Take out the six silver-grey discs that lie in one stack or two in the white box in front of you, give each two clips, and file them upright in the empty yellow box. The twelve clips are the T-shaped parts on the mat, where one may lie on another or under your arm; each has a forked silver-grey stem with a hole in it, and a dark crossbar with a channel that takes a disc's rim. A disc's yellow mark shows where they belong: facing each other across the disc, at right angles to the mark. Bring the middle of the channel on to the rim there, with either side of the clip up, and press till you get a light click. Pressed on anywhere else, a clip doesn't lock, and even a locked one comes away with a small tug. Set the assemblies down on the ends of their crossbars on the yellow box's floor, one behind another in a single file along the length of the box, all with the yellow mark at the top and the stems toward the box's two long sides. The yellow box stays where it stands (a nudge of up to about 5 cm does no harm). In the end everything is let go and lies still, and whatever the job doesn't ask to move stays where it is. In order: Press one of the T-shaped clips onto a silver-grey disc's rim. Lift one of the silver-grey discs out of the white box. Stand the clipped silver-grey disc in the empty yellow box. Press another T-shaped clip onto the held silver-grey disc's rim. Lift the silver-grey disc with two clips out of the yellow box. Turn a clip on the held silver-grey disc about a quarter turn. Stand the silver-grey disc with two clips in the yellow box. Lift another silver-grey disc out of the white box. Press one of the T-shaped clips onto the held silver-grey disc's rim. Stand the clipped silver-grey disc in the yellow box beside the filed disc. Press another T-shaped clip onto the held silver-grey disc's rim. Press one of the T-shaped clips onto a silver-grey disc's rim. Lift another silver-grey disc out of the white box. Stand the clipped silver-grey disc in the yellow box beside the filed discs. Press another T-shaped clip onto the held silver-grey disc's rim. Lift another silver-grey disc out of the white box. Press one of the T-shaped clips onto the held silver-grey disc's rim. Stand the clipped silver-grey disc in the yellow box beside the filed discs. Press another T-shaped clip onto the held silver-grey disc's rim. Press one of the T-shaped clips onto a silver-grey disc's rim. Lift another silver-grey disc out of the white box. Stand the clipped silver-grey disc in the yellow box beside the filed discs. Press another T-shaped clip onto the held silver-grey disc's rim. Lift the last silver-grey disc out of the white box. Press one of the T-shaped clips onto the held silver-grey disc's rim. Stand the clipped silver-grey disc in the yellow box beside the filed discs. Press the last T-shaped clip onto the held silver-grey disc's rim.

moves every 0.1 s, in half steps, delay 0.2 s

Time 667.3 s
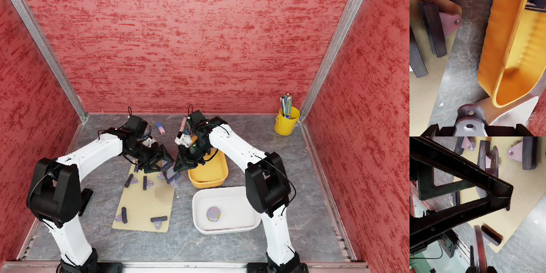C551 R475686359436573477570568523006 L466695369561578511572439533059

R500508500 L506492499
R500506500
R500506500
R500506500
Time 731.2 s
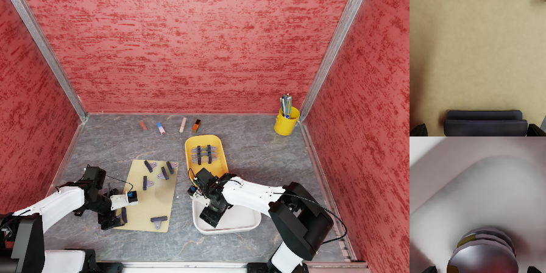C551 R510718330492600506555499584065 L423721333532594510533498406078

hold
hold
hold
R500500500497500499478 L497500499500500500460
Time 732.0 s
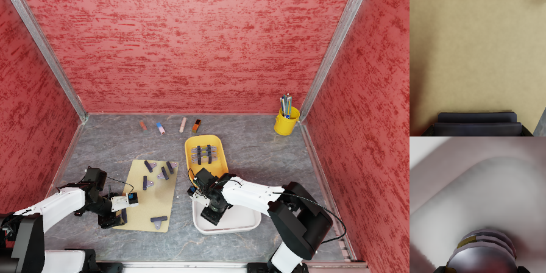C551 R510718330493600506554499584050 L424721331532594508533497406058

R500498500500502500494 L499500498500500500460
R501498502500502500504
hold
R496472506501500502500 L502476504503498501490
R491448508504500505500 L502452510506494499490
R489412509503504507500 L516424513509476492490
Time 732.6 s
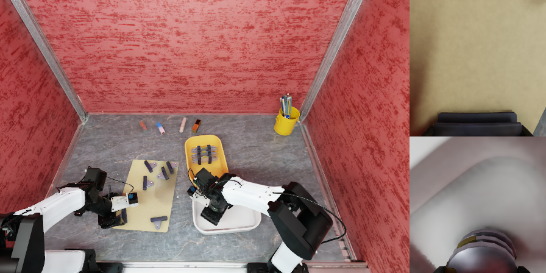C551 R510718330493600506554499584050 L424721331532594508533497406058

R490386507503510512500 L533402516511460485490
R484386509499530529500 L556402513508434468490
R479402511496550545500 L572410510503414451490
R467428520485570565500 L584416512494400431490
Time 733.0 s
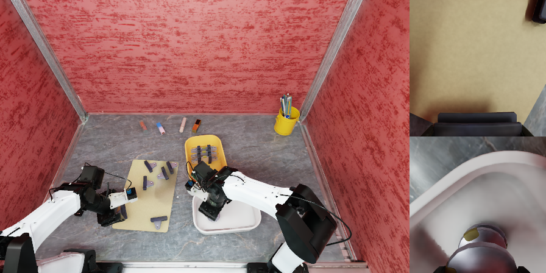C551 R507708332489599507555500583050 L426712332533593517543502410058

R449438528478580581500 L588422517485392415490
R426438540468580598500 L592416528482400403490
R407428551464576609500 L596404541485408393490
R398412561462562614500 L598392547482422388490
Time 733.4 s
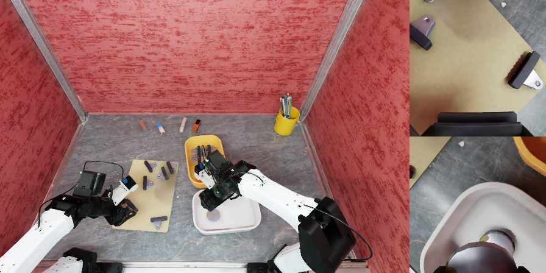C551 R504698335464593509577524559050 L437702331546582535576485436058

R397398568465550615500 L597384548478432383490
R405394569464536609500 L597376543470448378490
R415400565461524602500 L595370540466460375490
R424410556459510592500 L595366533458474377490
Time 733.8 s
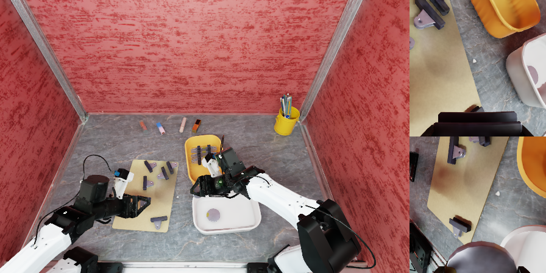C551 R494691343428568512569569521050 L451693333564560548576441473058

R432410549459502587500 L596364526453486376490
R437406540462492579500 L595364523452502383490
R442402532464486572500 L589366519453512390490
R449408524471480560500 L565388529465514413490
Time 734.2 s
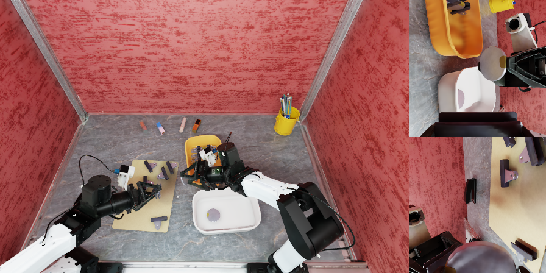C551 R483685353407537508537593492050 L465683336581534548537407504058

R453410522478478551500 L544408536479512435490
R463414520491482539500 L522426536494508457490
R475426513499486529500 L509434535505504472490
R486442504506492519500 L505430526515502480490
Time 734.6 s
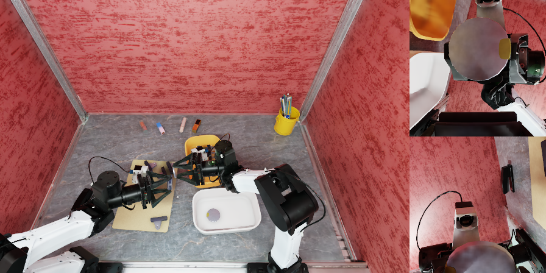C551 R476680358401514497514595471050 L475679340590517539504405532058

R493454503508494514500 L505432517520502485490
R495466504511498511500 L507442510519502488490
R496472506510500509500 L505450511518502490490
R496474506512500508500 L505450511518502490490
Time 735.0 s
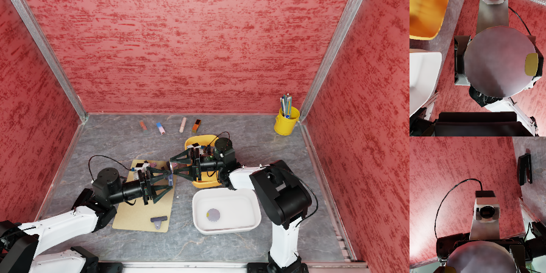C551 R474676358401507492509594467050 L475677342591513539498406535058

R498476505512500508500 L505452511518502490490
R499478507511500506500 L502458510514500492490
R500484504509500505500 L501474506510500493490
R499492503 L502488504
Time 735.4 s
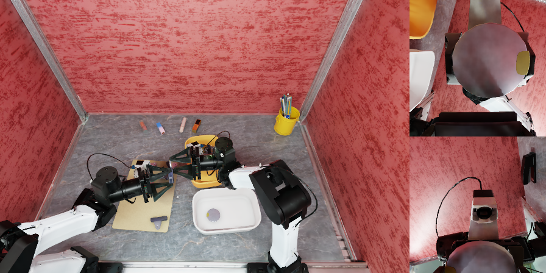C551 R473674359400505492507595470050 L476673343592508538496405531058

L501496502
hold
hold
hold
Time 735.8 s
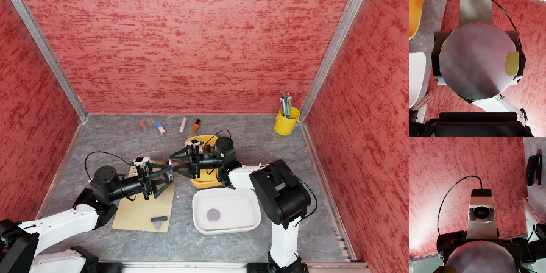C551 R473672359400503492505596473050 L476671344592505539494404528058

hold
R498500496 L499504503499498503490
R498498494500498500500 L498504505499496503490
R497498493 L497504508499494503490
R499496492500496500500 L496506511499492503490
R499496494 L497506508499494503490
R499498494 L497506508499494503490
R499496492 L497508508499494503490
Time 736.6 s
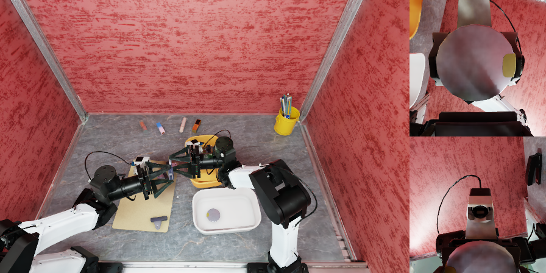C551 R473672359400503491505596473050 L476670344592505539493404527058

R499496492500496500500 L497508508499494503490
R498494490 L496508511499492503490
R497494488501494502500 L496508511499492503490
R498492486501494502500 L495508513500490504490
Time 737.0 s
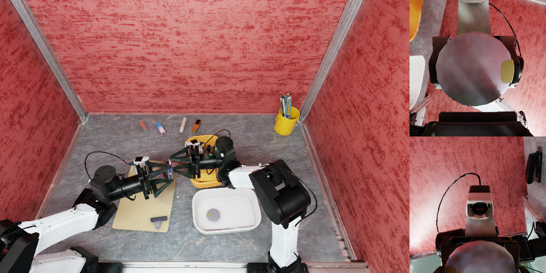C551 R473672358401503490505596473050 L476670345591505540493404527058

R497490484501492502500 L495510513500490504490
R496492480501492502500 L493512514498486505490
R496492476503492501500 L490512517498484505490
R498490470503486501500 L485514522498482505490
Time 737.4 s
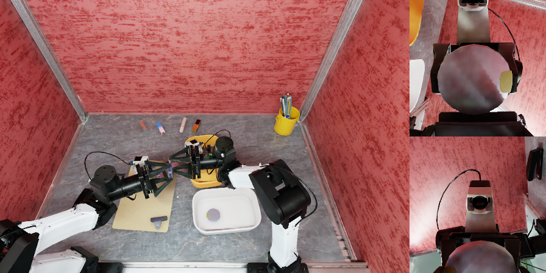C551 R473671358401502489505596473050 L475670346590505543493404527058

R500490465503482501500 L482514525498482505490
R499490468503480503500 L482514525498484505490
R497490468502480504500 L485512526500488504490
R498492475503486503500 L487512521500488504490
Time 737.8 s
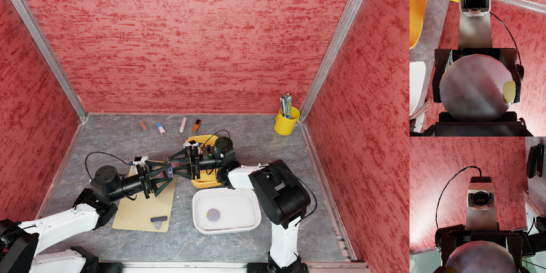C551 R473671357401502487506596473050 L475671346590506544493404528058

R503496486503494501500 L490510513500490504490
R502496484 L491508510500490504490
R502496484 L491508510500490504490
R502496484 L491508510500490504490
